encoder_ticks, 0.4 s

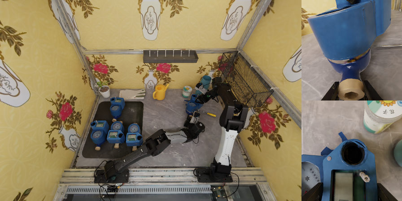R joints -10 129 116 -58 -27 -46, 517 -318 121, 35 39 -85, 67 -74 -6, 68. L joints -66 165 130 12 -53 -8, 404 -246 31, 96 -16 -25, -21 -96 -19, 32. Camera -138 65 883, 65 1 -76, 0 -100 -1
1938,3516,3367,1384,1746,1520,68,1302,3927,3526,2181,1445,1954,32

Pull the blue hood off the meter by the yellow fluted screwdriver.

1938,3540,3538,1248,1741,1519,50,1302,3927,3526,2180,1446,1955,16
